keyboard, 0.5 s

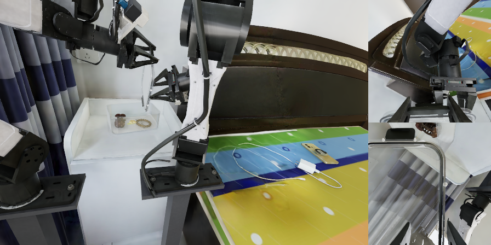R -76 162 525, -91 41 5, 23 61 -76, 43. L -82 51 505, 91 15 39, 25 57 -79, 45. Camera 440, 6 45 89, 99 -14 0

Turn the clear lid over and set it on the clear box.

R> d5 f11 s2 i11 q12 l6 z3 L> a42 r14 s15 k8 q9 x18
